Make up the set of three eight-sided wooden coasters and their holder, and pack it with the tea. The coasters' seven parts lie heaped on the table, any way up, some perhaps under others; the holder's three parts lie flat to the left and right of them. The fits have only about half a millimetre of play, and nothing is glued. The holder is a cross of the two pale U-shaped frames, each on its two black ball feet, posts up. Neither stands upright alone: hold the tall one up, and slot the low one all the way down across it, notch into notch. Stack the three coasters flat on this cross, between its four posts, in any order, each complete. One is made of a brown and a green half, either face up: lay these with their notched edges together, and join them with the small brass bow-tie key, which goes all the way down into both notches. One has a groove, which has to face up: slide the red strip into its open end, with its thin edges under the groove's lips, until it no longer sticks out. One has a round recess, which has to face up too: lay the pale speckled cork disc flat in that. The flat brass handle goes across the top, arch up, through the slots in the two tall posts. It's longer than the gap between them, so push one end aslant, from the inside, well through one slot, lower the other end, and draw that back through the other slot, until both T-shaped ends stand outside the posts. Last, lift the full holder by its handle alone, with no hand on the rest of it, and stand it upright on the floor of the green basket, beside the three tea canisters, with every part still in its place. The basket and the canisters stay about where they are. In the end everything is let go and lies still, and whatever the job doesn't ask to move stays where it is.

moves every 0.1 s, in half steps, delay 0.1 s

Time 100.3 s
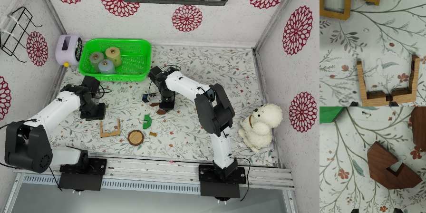C562 R512715363504600497506502600033 L429713343506600507600494508032

R553480534504480504500 L483512461487484513500
R553480536504476502500 L484508477491490511500
R561480544504474502500 L487506485493494511500
R549482538504480502500 L487506485493498511500
R551486538502478500500 L487506485493498511500
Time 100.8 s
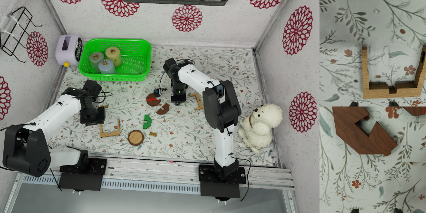C562 R525714372503600500496501600033 L428714340504600505599495514032

R553492536500476500500 L487506485493500511500
R561498538498476498500 L489506487495500508500
R554500528496480498500 L491506491494500506500
R546500525496482498500 L496506494
R534498520496484498500 L498504496
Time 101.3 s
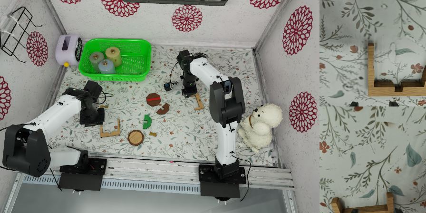C562 R535713381502600501486500599033 L427715338500600502599500514032

R529496518498486498500
R529498514498490498500
R525498510496492498500
R519500507496492498500
R516500505496494498500
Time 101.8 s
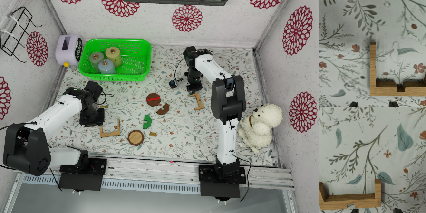C562 R540713386502600502481499598033 L427715338499600501599501514032

R516500501496494500500
R516498501496494500500
R516498503
R510498501
R506500496
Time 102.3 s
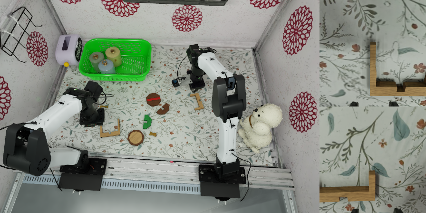C562 R544713388502600502478499598033 L427715338499600501599501514032

R501500492
R499500490
R499500490
R499500490
R499500492
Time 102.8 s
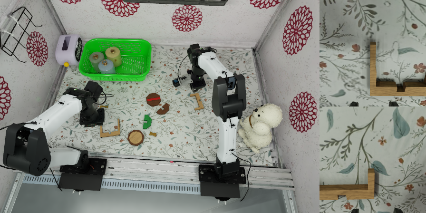C562 R544713388503600501478500597033 L427715338499600501599501514032

R500500494
hold
hold
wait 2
R498516502505500484500 L502516500484500495500
R498530506510502467500 L502532500467500492500
